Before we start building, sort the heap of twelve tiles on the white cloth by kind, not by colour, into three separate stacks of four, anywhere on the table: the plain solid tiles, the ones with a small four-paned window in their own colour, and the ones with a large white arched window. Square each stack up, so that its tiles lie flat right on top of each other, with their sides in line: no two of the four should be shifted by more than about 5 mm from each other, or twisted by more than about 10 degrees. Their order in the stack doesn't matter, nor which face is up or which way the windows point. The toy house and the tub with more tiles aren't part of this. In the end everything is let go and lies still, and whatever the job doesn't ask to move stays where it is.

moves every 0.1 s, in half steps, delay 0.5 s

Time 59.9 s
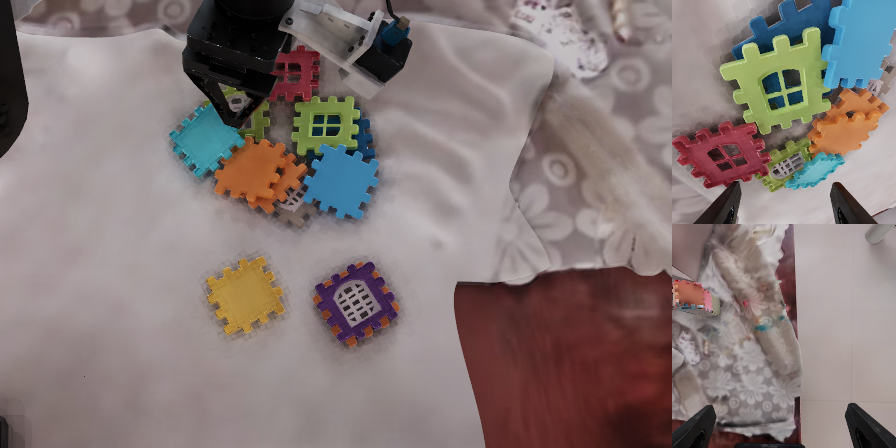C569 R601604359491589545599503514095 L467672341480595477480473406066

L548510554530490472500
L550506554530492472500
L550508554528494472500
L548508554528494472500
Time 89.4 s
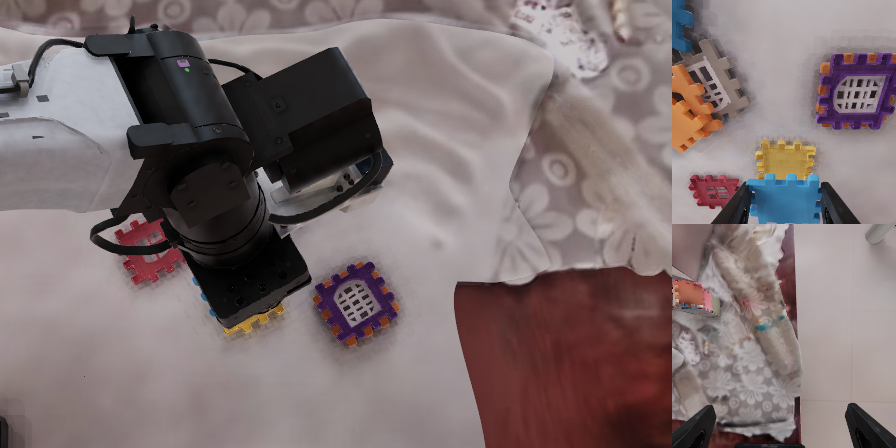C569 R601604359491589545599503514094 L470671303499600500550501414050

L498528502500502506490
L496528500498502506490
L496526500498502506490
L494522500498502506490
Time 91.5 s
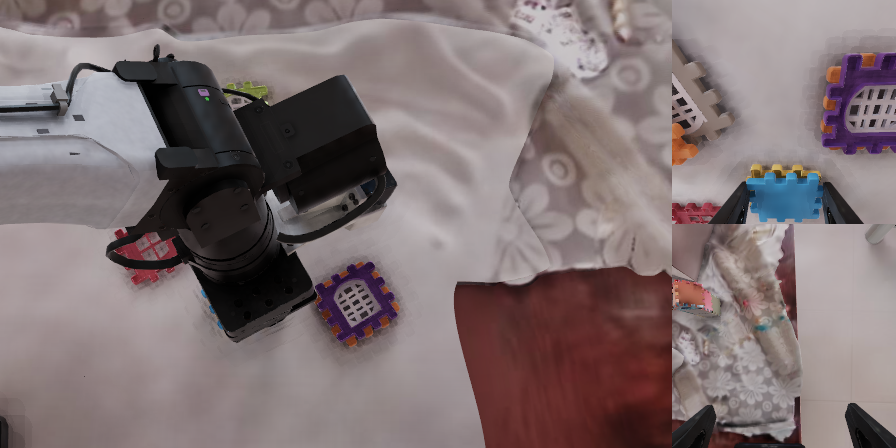C569 R601604359491589545599503514094 L470677303498600500549501413060

L504434504500500498508
L511426515500486496505
L512428521500470496500
L513442533498458496500
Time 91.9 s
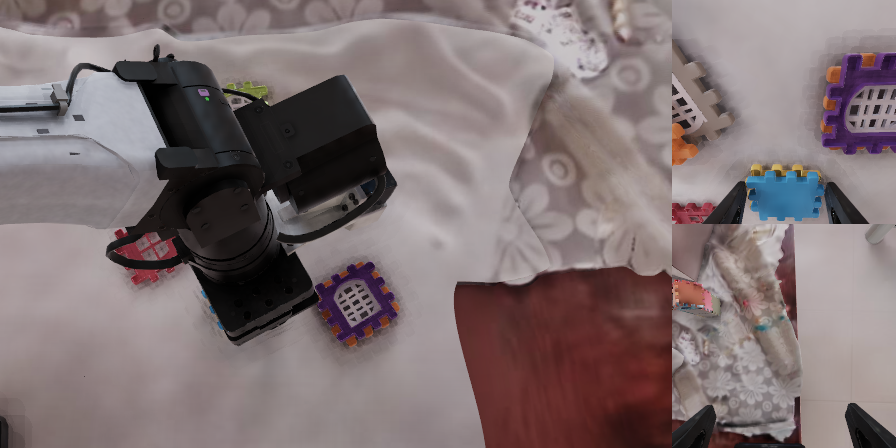C569 R601604359491589545599503514094 L470677303498600500549501413058

L511456543496448498500
L512472551492444497500
L514486549490444499500
L514492547490444499500
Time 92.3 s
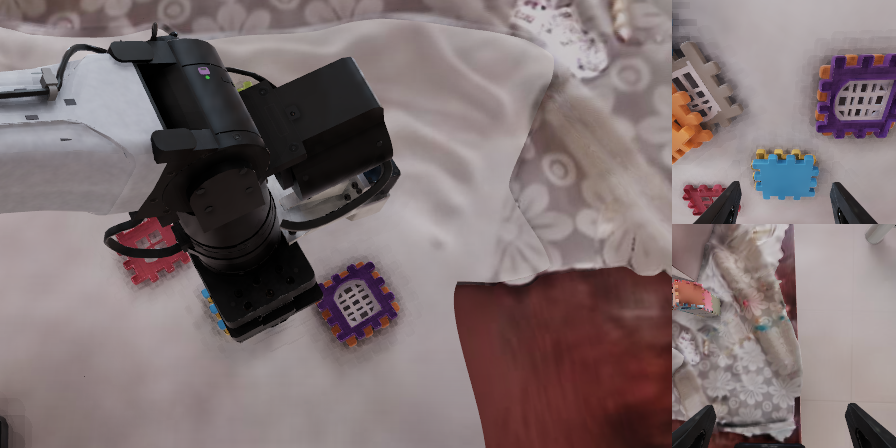C569 R601604359491589545599503514094 L471670304497600499551501414066

L518492548490444499500
L520490548490444497500
L522490550490444497500
L520492550490444497500
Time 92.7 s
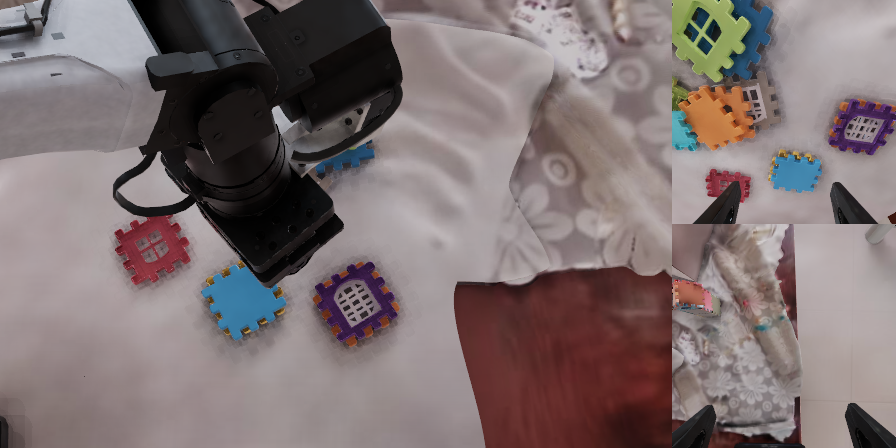C569 R601604359491589545599503514094 L473666313499600499570500429066

L518492548490444497500
L512492531490458497500
L508492525490460499500
L508490523492464499500
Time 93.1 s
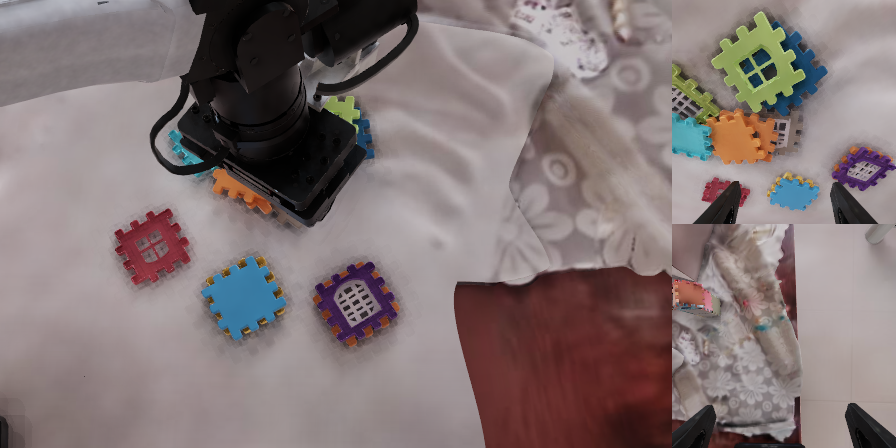C569 R601604359491589545599503514094 L476666321499600496586499449066

L512492527492464497500
L508492523494470498500
L505492518494476498500
L505492514494480500500
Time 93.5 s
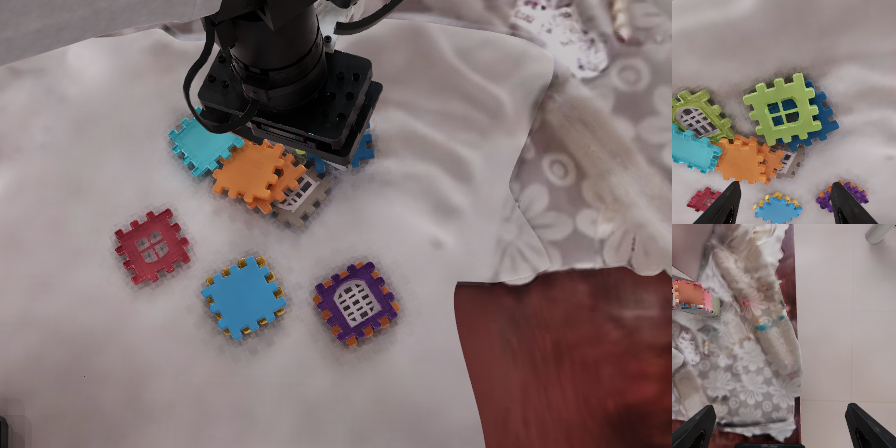C569 R601604359491589545599503514094 L478667328501600494594497466066

L507492517494480498500
L507492519494480498500
L505492518494480498500
L503492514494484500500
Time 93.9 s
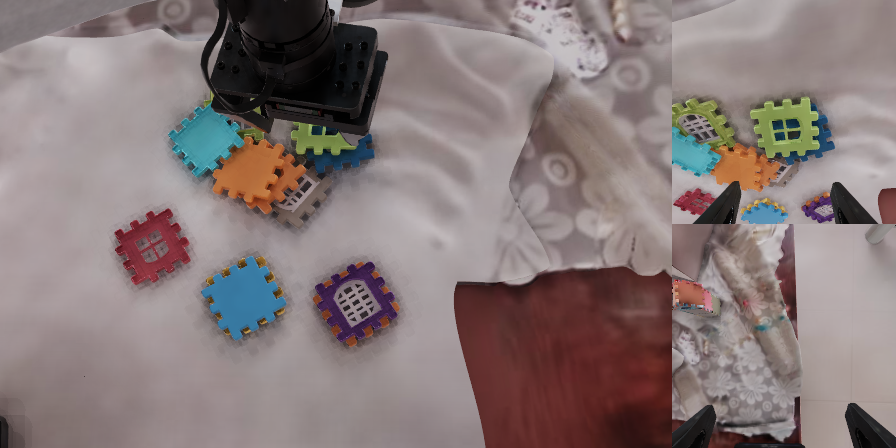C569 R601604359491589545599503514094 L480667332502600493598497480066

L501492508494488500500
L500492504494492500500
L498492502496492500500
L498492502496494498500
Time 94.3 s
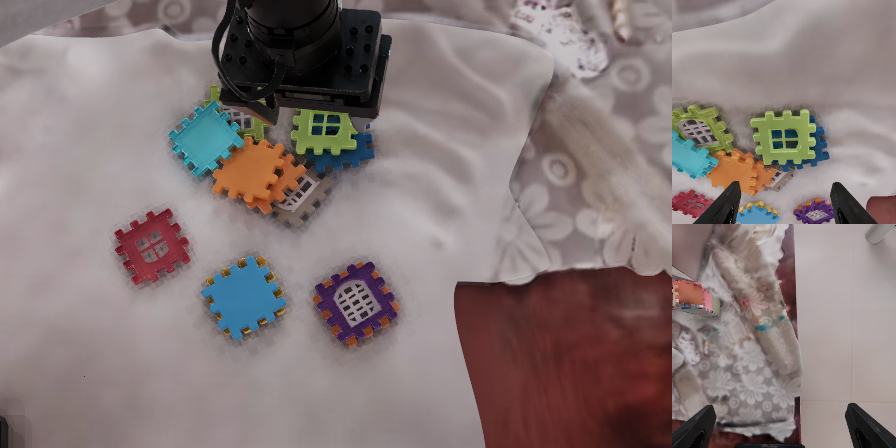C569 R601604359491589545599503514094 L481667334503600492599496487066

L498492502496494498500
L500492502496494498500
L500494502
hold
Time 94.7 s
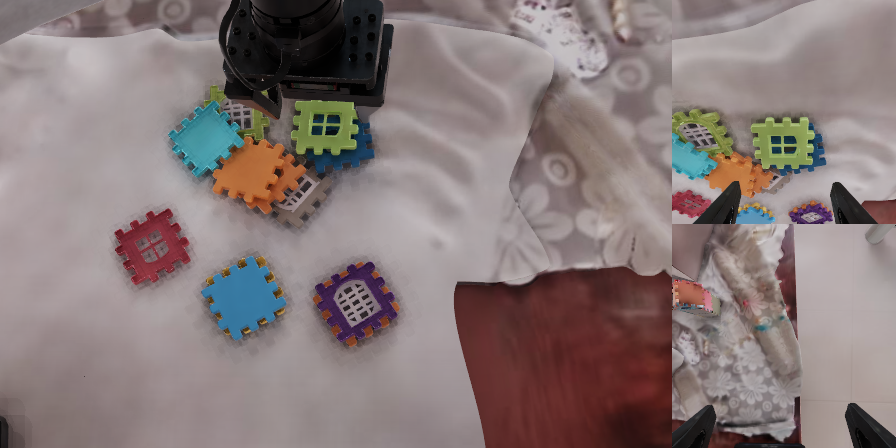C569 R601604359491589545599503514094 L482667335503600492599497489066

hold
hold
hold
hold
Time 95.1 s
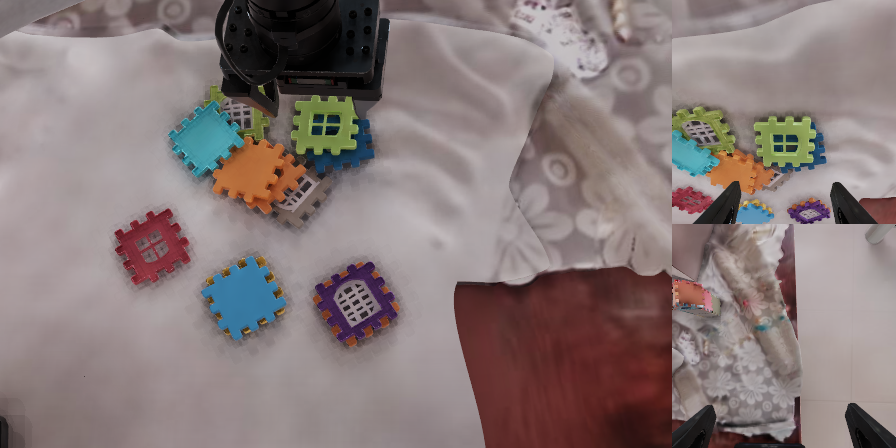C569 R601604359491589545599503514094 L481666335504599491600496492066

L500514504
L498526506
L497534508
L498538506
L498536504
L500526502
L502522502
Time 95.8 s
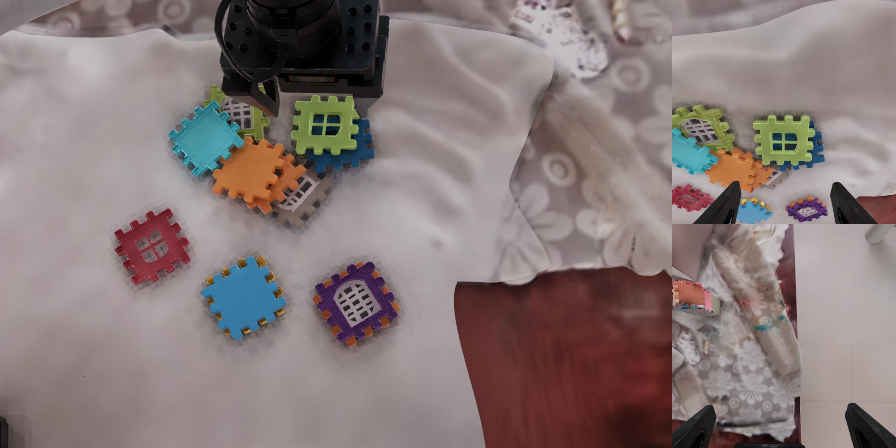C569 R601604359491589545599503514094 L481667335504599490600496493066

L502522500
L500526498
L498526498
L500524498
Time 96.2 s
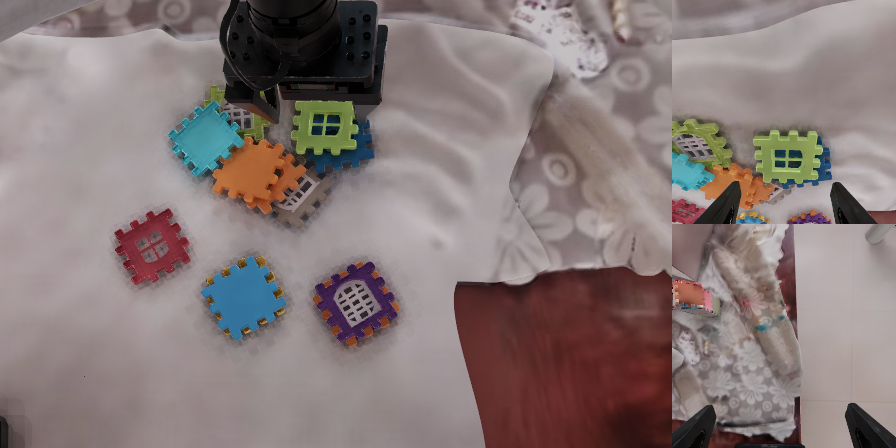C569 R601604359491589545599503514094 L481671336503599489600496493066

L500522498
L500516498
L498514496
L500510496
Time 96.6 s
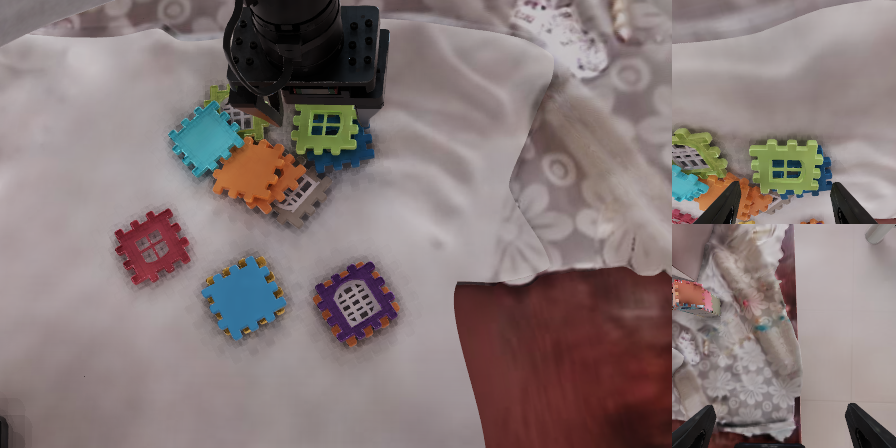C569 R601604359491589545599503514094 L481673336504599490600495493066

L498510496
L498510496
L498510496
L498508496
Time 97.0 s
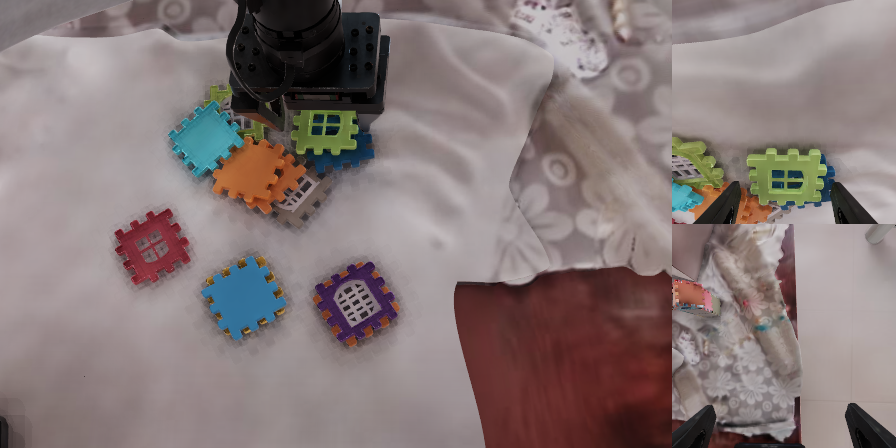C569 R601604359491589545599503514094 L481674336504599490600495493066

L500504498
hold
hold
hold
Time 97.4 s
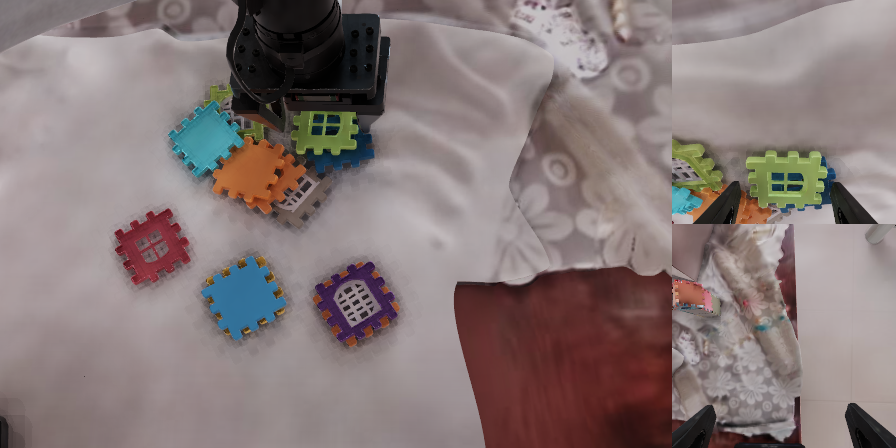C569 R601604359491589545599503514094 L481675336504599490600495493066

hold
L500498500
L500496500
L500496500
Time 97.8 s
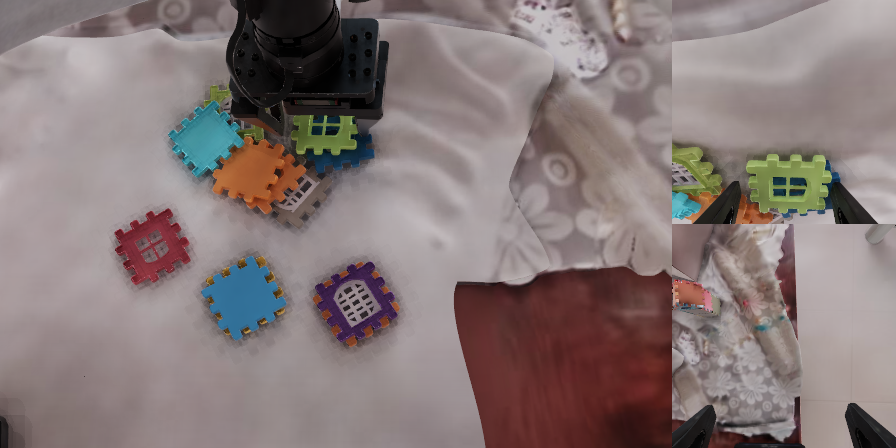C569 R601604359491589545599503514094 L481676336504599490600495493066

L500496500
L500496500500500498476
L500496500500500498476
L500496500500500500488
L500496498500500500492
L500496500500500500492
L500496500500500500492
L500486500
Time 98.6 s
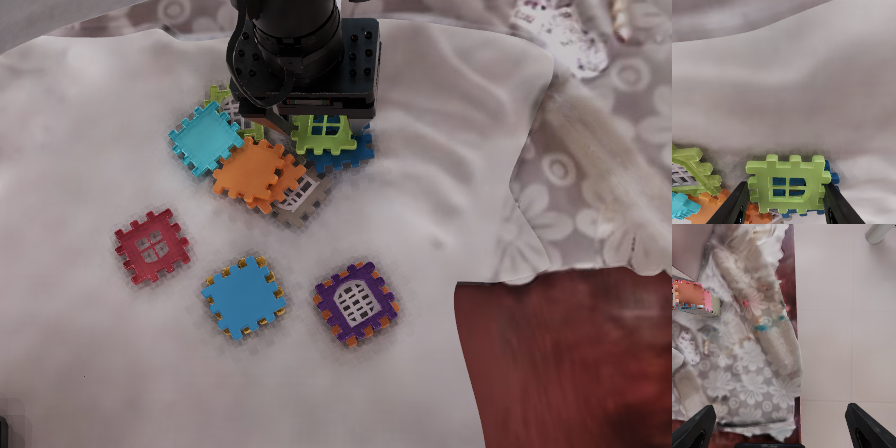C569 R601604359491589545599503514094 L481676336504599490600495493050

L498476502
L500454502
L502432504
L492430495504516496490
L475438484506534496490
L452450468508546497490
L441464459508554499490
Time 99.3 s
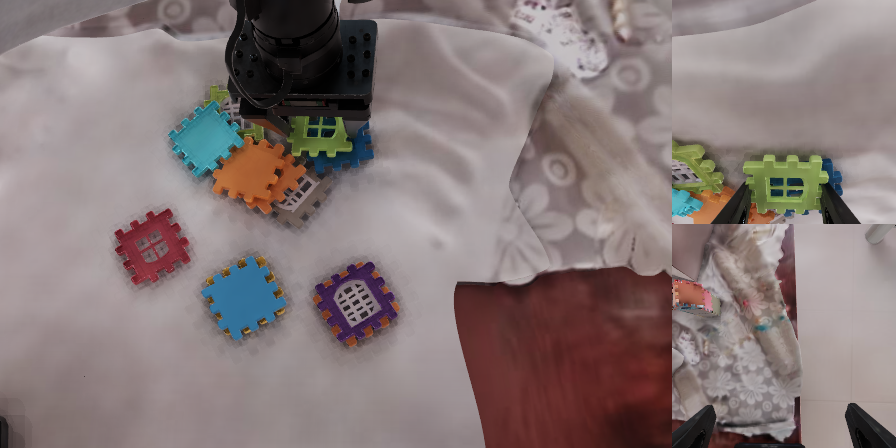C569 R601604359491589545599503514094 L480675335503599488600497493050

L437478459510556497490
L444486467514558495490
L446490472517558493490
L450492476517560493490
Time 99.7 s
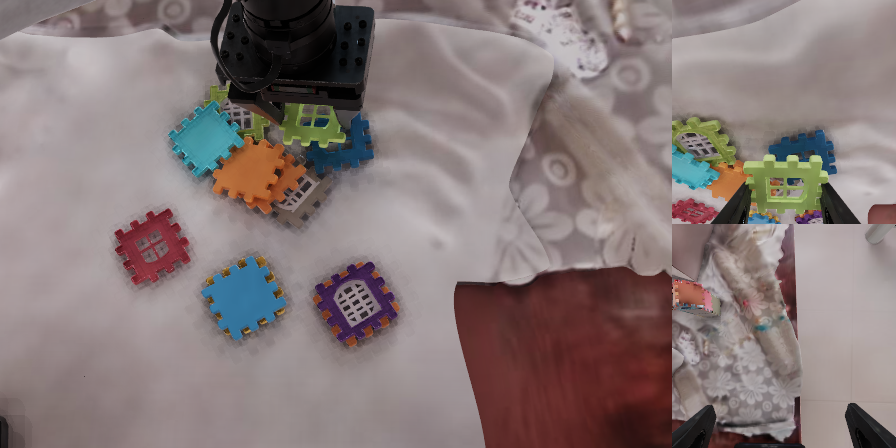C569 R601604359491589545599503514094 L478668333503599488598495482050

L450494478519560493490
L451496480517560493490
L471494492517544493490
L476494496515540493490
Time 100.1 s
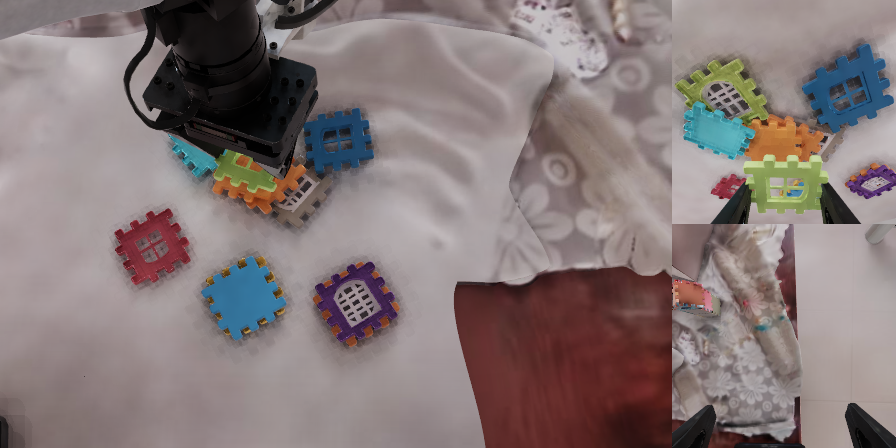C569 R601604359491589545599503514094 L466667323498599488590496456050

L480496498515536493490
L474498494513534493490
L480494496512528495490
L488494501512522495490
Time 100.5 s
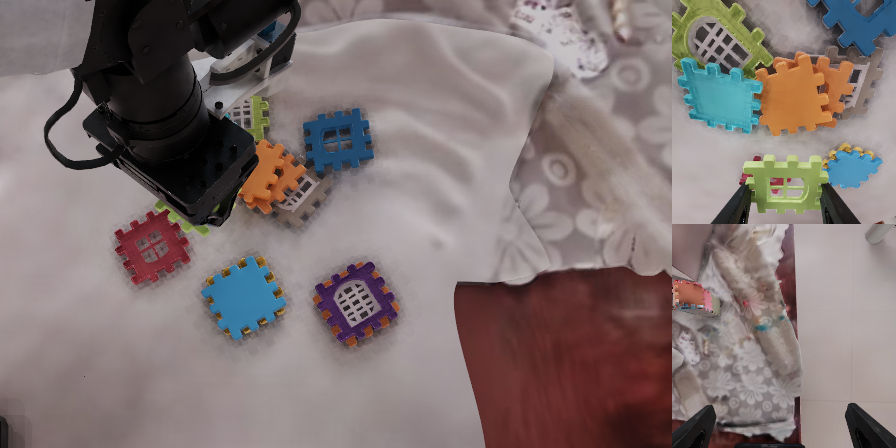C569 R601604359491589545599503514094 L457668317497599490577496436050

L492494503510516495490
L490496503510514495490
L490494501510512495490
L490494501510512497490
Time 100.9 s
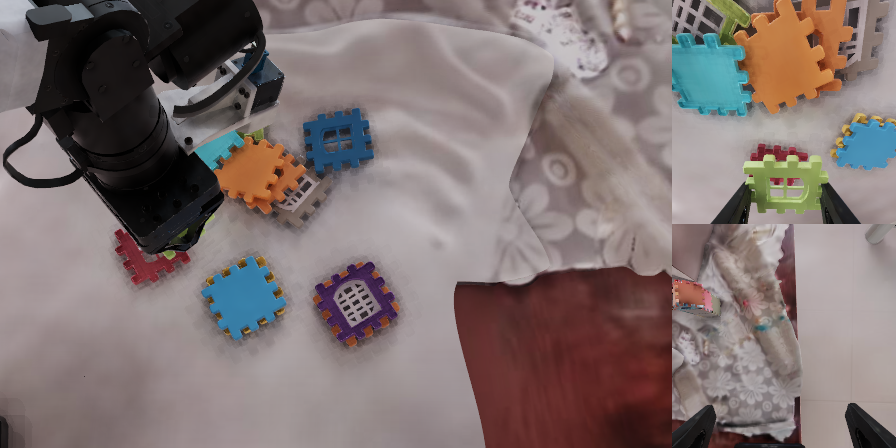C569 R601604359491589545599503514094 L452669313497600493563497422050

L492494503508510497490
L494494504508510497490
L496494506508506497490
L499492508508504497490
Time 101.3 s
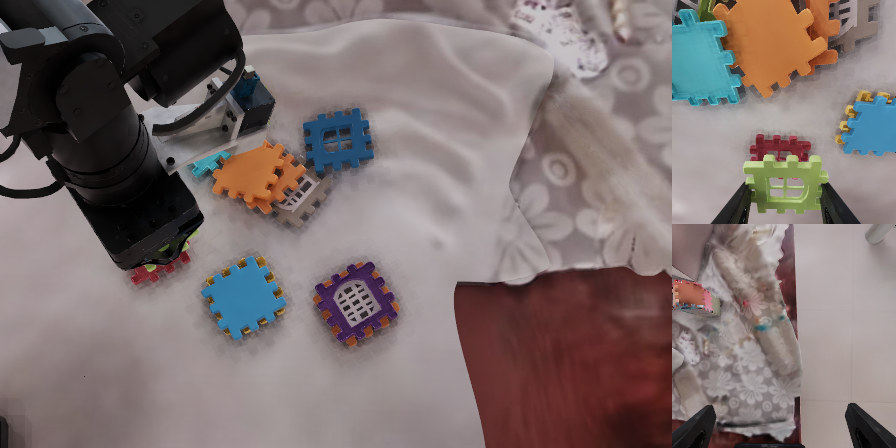C569 R601604359491589545599503514094 L450670312497600495557497418050

L503492510508502495490
L503492510508500495490
L503492510506500496490
L503490510506500496490
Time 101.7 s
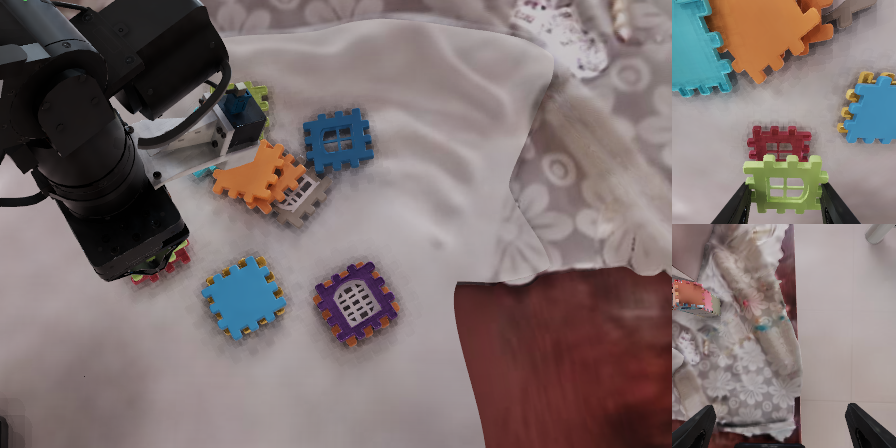C569 R601604359491589545599503514094 L448670310497600495553498415050

L503492510506500496490
L503494508
L502496506
hold
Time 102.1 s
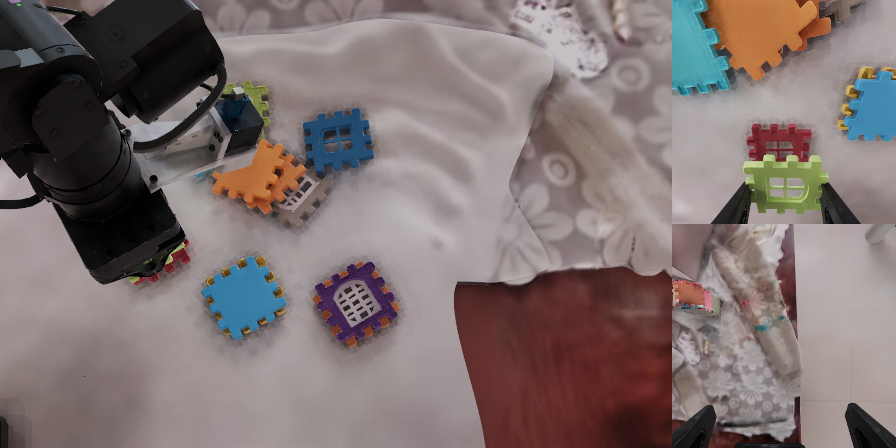C569 R601604359491589545599503514094 L448670311497600496552498415050

hold
hold
hold
L498510500
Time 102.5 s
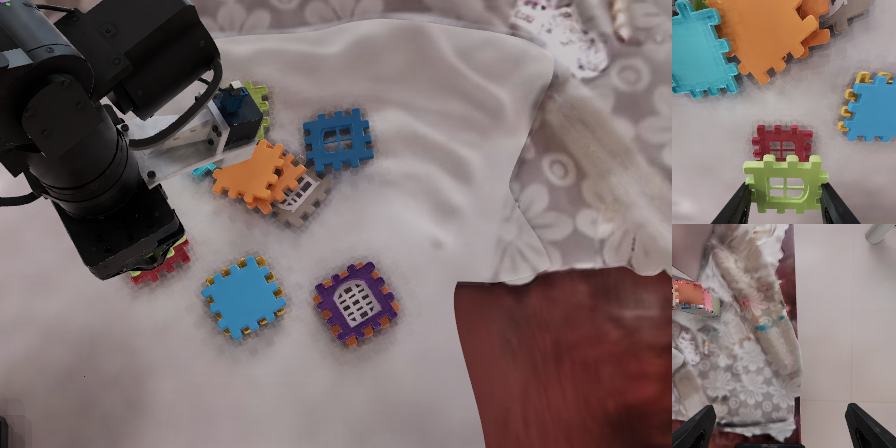C569 R601604359491589545599503514094 L448669312499600499552500414050

L496518502502500500490
L496526502
L498526504
L502522506
L504522504
L502526502
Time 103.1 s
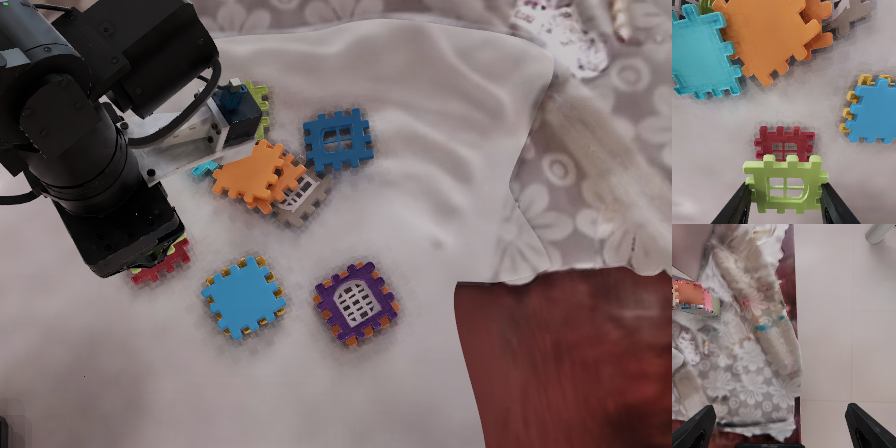C569 R601604359491589545599503514094 L448670312499600500552500415050

L500526500
L498526498
L500524498
L498520498
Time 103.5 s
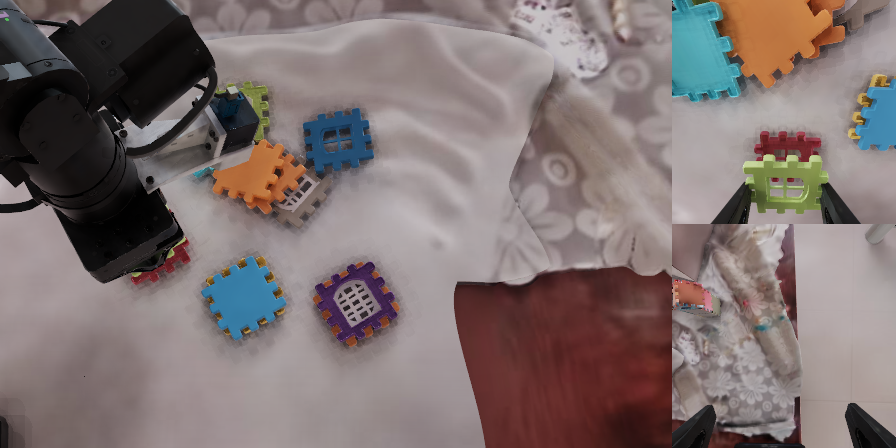C569 R601604359491589545599503514094 L448672313500600501552501415050

L498516498
L498514498
L498512498
L498512496
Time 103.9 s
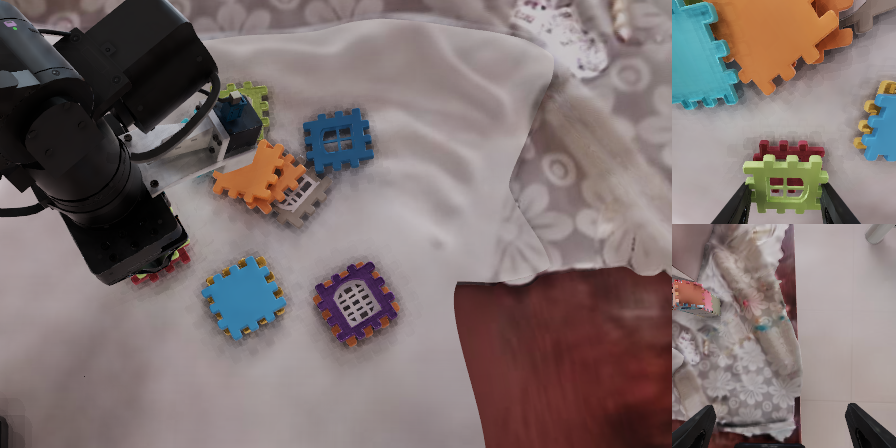C569 R601604359491589545599503514094 L448674313500600502552501415050

L496510496
L498506498
hold
hold
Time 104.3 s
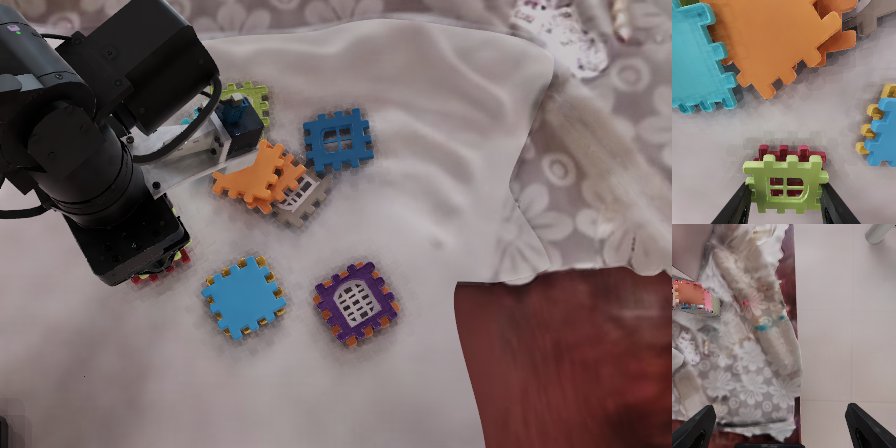C569 R601604359491589545599503514094 L448675313501600502552501415050

hold
hold
hold
L500500500500500498514
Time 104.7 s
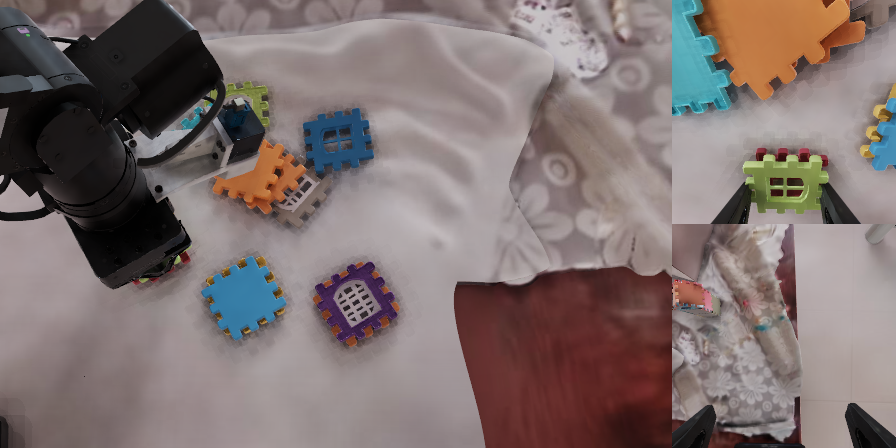C569 R601604359491589545599503514094 L448676312499600500552501415050

L500500500500500498509
L500498500500500498505
L502496500
L502486500
L502476500
L502454500500498498507
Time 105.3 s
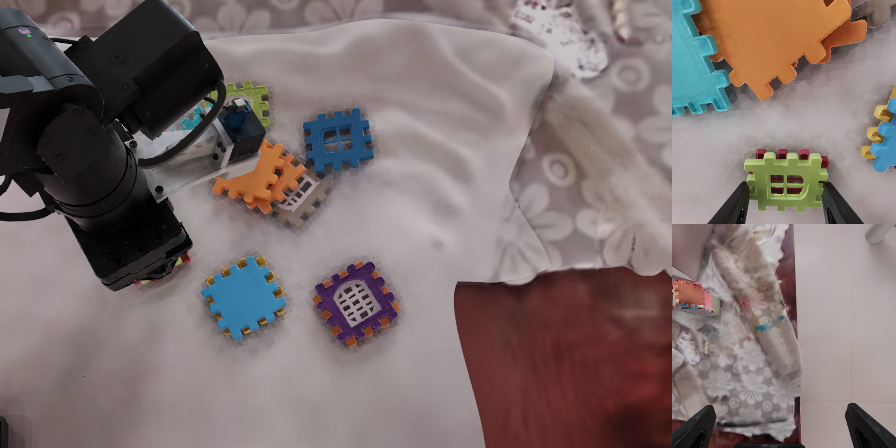C569 R601604359491589545599503514094 L447677312499600500552501415061

L504430502502498498507
L530426522500510496506
L553436534498522494500
L550460530496524498500
L552484528492526499500
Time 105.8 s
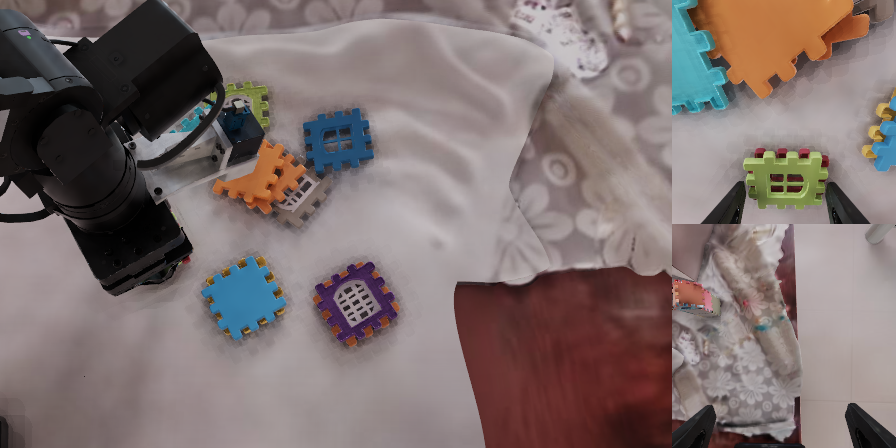C569 R601604359491589545599503514094 L447676312498600500552501415062

L556494525490528501500
L574494534490530499500
L558492525492522495500
L560494523492524495500
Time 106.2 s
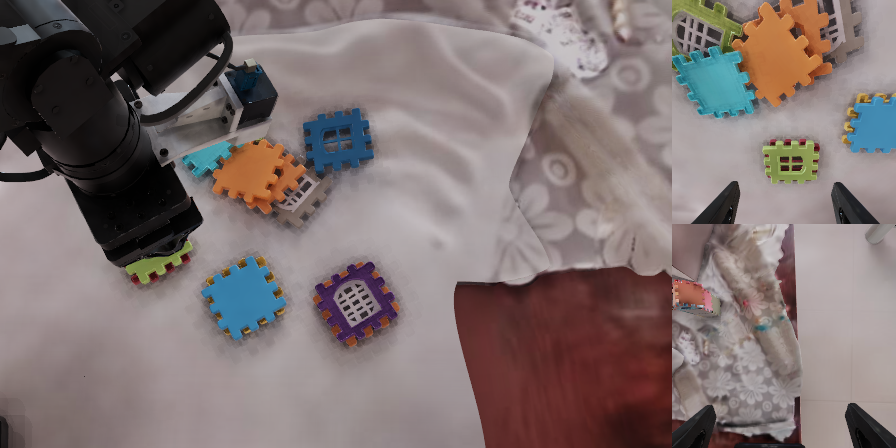C569 R601604359491589545599503514094 L454666318502600503546502411067

L561496519490526497500
L572496526490526497500
L563498519492524495500
L549496510492520497500
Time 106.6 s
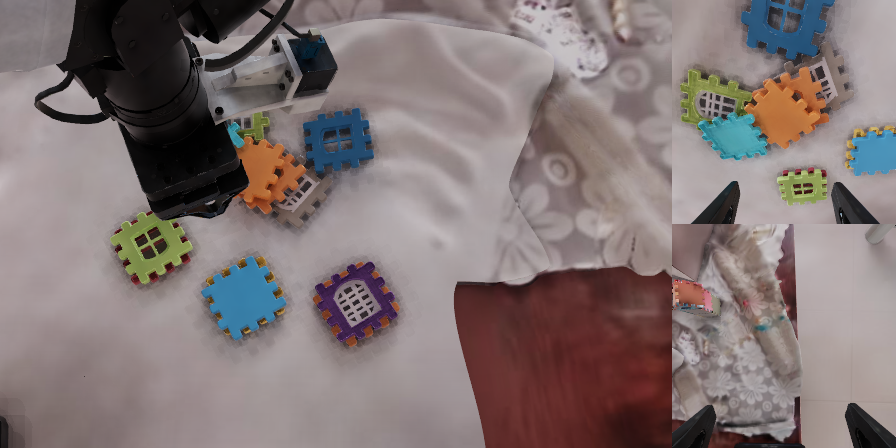C569 R601604359491589545599503514094 L463667325501600500536500407067

L540494503492516499500
L540496503492514499500
L534496499492512497500
L528498496492510499500
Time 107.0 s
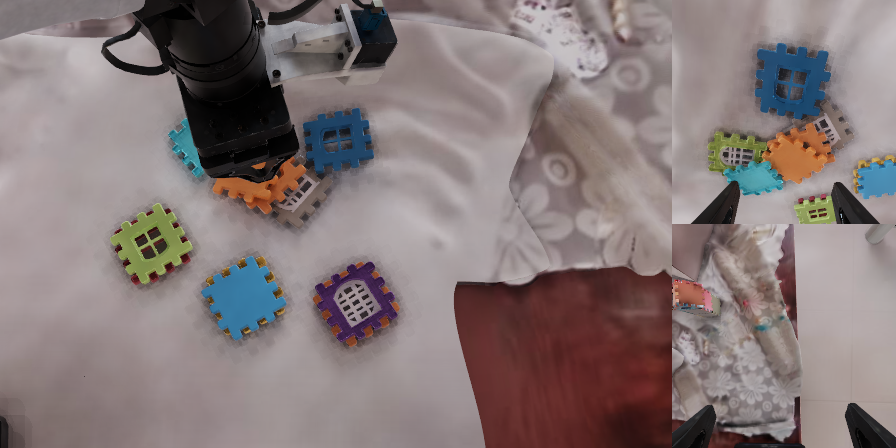C569 R601604359491589545599503514094 L472667331502600498526497404067

L527498494492508499500
L526498496494508498500
L527498494494508498500
L527496494494508498500
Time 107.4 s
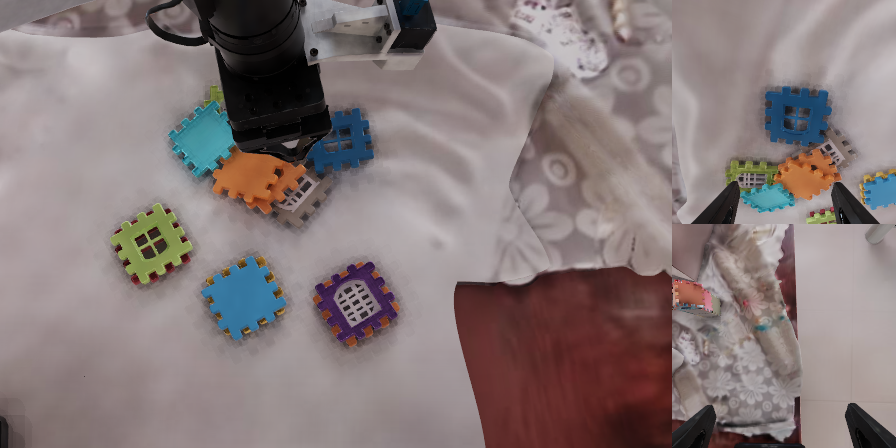C569 R601604359491589545599503514094 L476667334502600497521497402067

L525496494494506498500
L519498489494504498500
L515498487494504500500
L513498487494504500500
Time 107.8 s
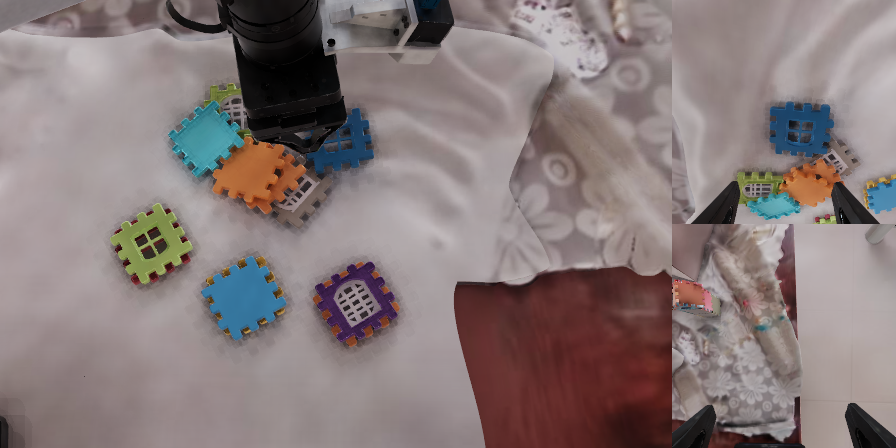C569 R601604359491589545599503514094 L479667336502600496518496402067

L515498487494504500500
L513498487494504498500
L511498489
L507498493
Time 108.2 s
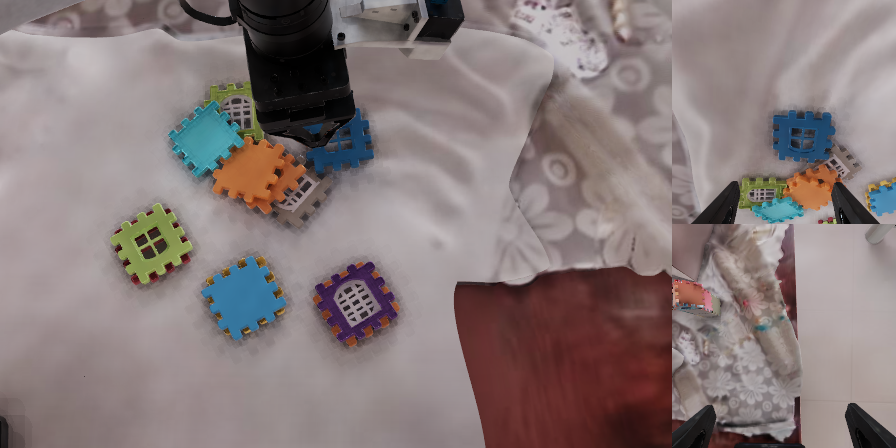C569 R601604359491589545599503514094 L480667337502600495517495402067

L504498496
hold
hold
hold
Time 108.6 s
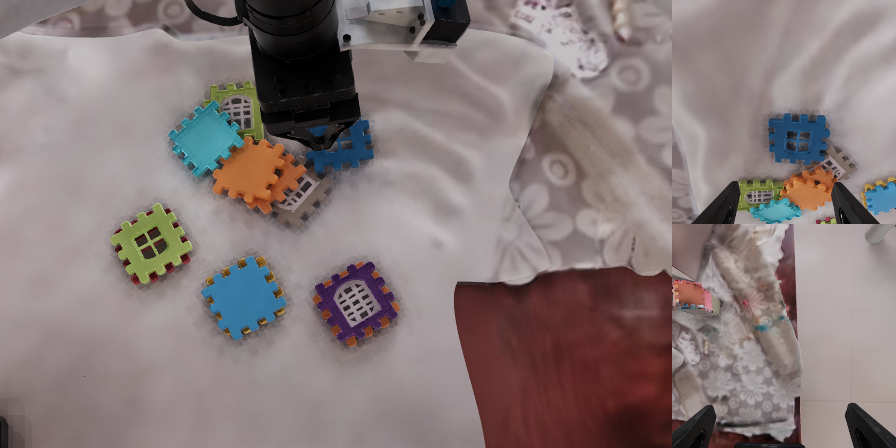C569 R601604359491589545599503514094 L482667336502600494515493401067

hold
hold
L508512499
L516522497496500498500
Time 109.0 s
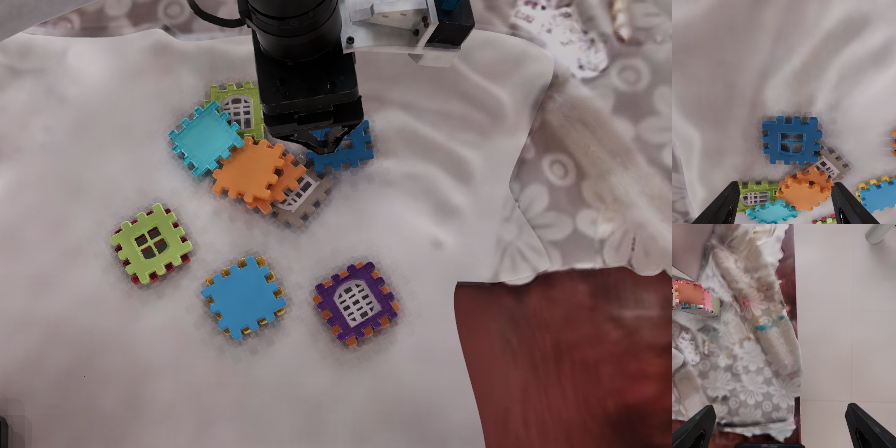C569 R601604359491589545599503514094 L482667335503600493515492401067

L520532496
L518532497496500496500
L516526499498500494500
L512516501
L508518499
L502524496
L498528494
L496528494
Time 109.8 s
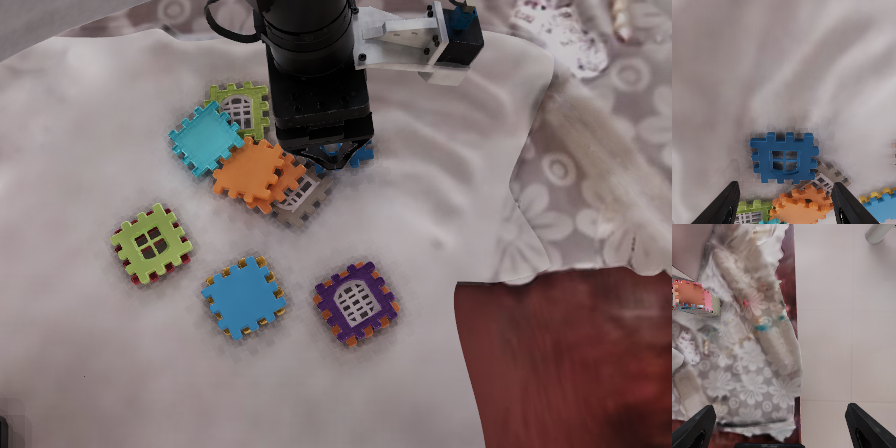C569 R601604359491589545599503514094 L484672334503599489513489402067

L496526496
L498524496
L498520496
L496516496
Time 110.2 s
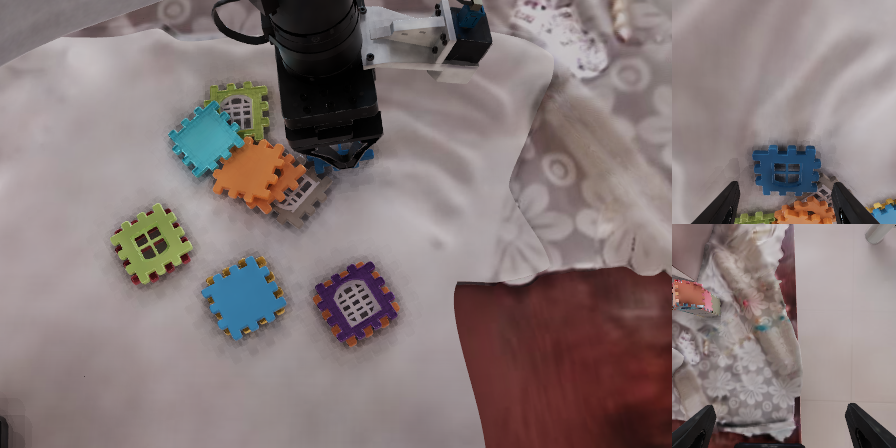C569 R601604359491589545599503514094 L486673334505599490513490401067

L496514496
L494512496
L494512494
L494512494
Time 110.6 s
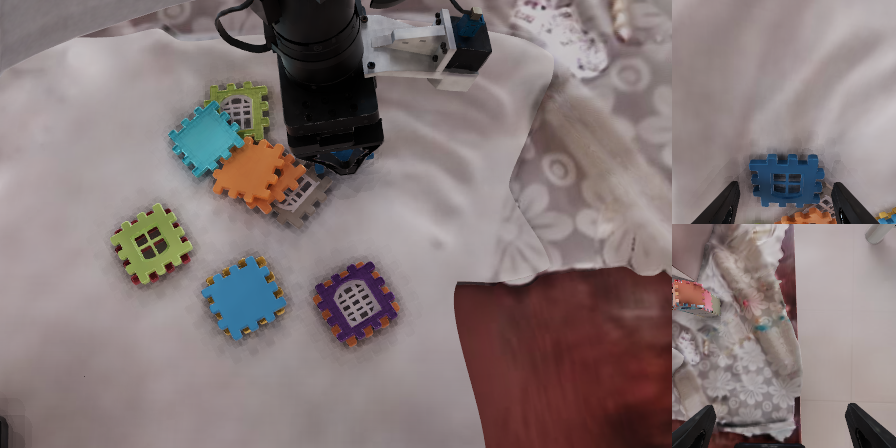C569 R601604359491589545599503514094 L486675334505599490513489401067

L496508496
L496508496
L496506496
L496508496
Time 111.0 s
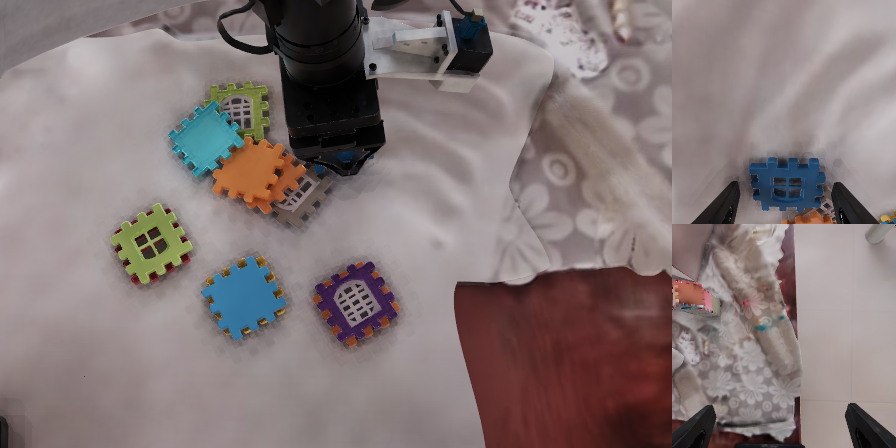C569 R601604359491589545599503514094 L486676334505599490513489401067

L496506496
L496508496
L496508496
L496506496
L496508496
L496508496
L496498498
L496488498
L496464498
L496442500
L490434501504514498500
L484434505508528495500
L465444505513542493500
L451446508517548491500
L445454512519552489500
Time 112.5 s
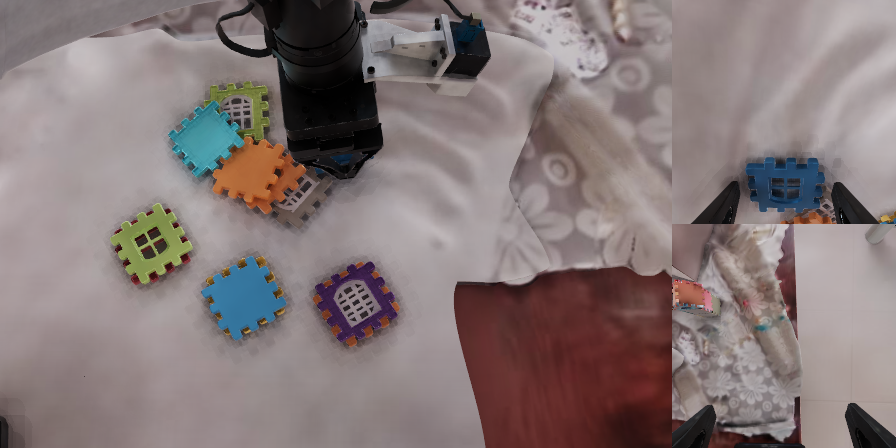C569 R601604359491589545599503514094 L485675333503599489513489402067

L444462524523552488500
L447468530523552488500
L449472530525554488500
L453472530525556488500
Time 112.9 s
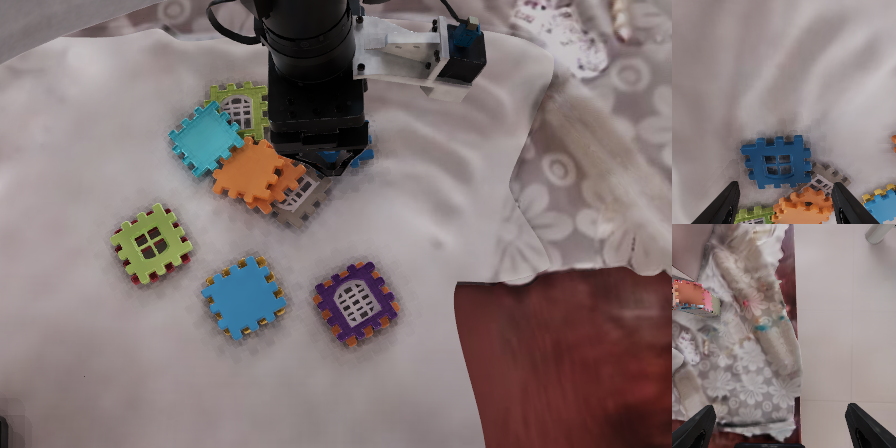C569 R601604359491589545599503514094 L482670331503599489497489401067

L452472528525556488500
L452472528525556488500
L452472528525554488500
L468474526523540490500
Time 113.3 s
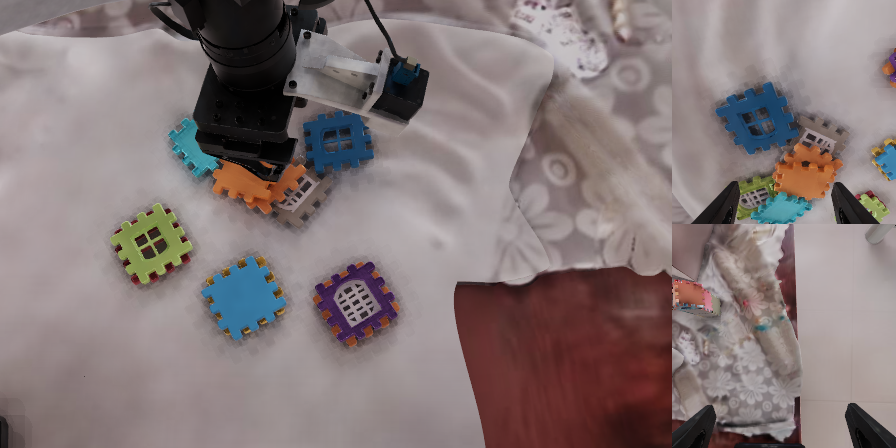C569 R601604359491589545599503514094 L474669331504600491476493403067

L472474526521538492500
L476476524521534492500
L470476520519532493500
L474474518517526493500
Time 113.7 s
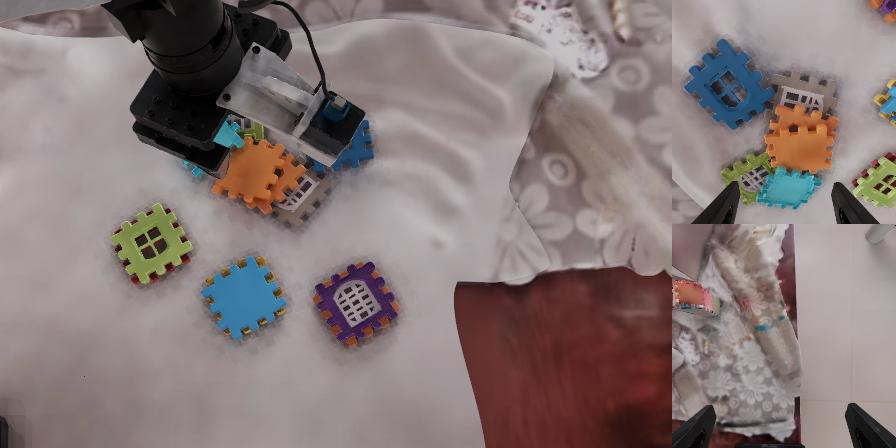C569 R601604359491589545599503514094 L465669331507600496449500414067

L480474518515520493500
L482476519513518493500
L479478516512516495500
L479476514510514495500
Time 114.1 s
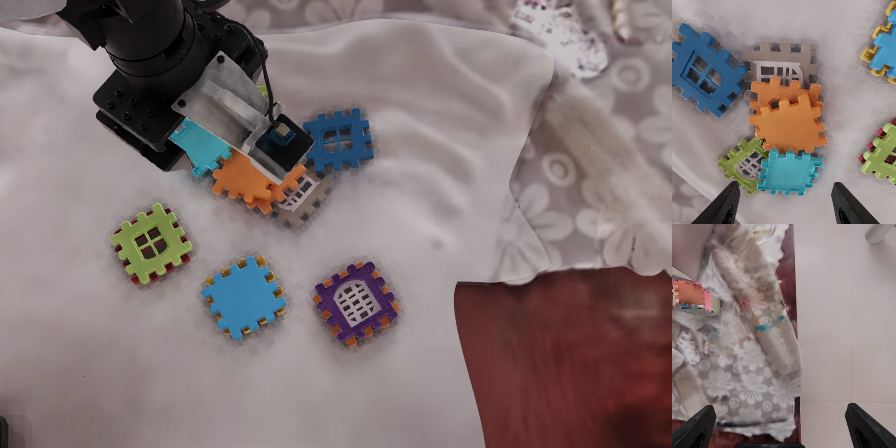C569 R601604359491589545599503514094 L460669332510600499436506424067

L481476511510514495500
L487474511510510495500
L491476509508506495500
L495476510508502495500
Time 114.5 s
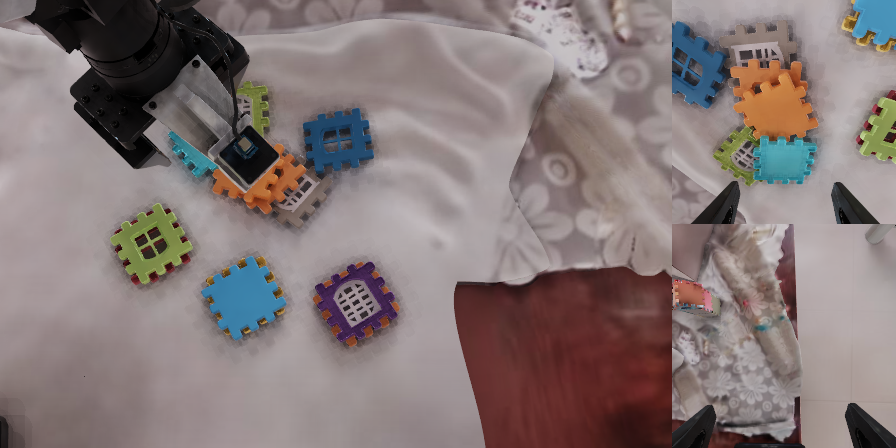C569 R601604359491589545599503514094 L457669333511599501429509430067

L495476510506500494500
L495476510506500494500
L497476510506500494500
L497480508506500496500
